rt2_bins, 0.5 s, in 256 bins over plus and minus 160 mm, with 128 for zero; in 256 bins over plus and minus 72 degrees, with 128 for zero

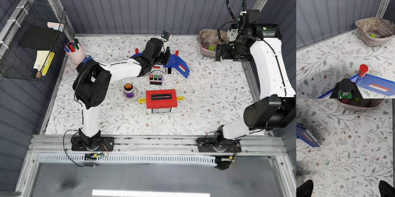R 327 -313 254, 42 -2 -91, -3 -100 0, 90. L 448 -60 175, 76 -51 -40, -55 -83 0, 14. Camera -196 23 840, 47 2 -88, 1 -100 -1

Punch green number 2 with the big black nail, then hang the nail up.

0 128 128 128 128 128 128 0 129 128 118 129 129 127 255
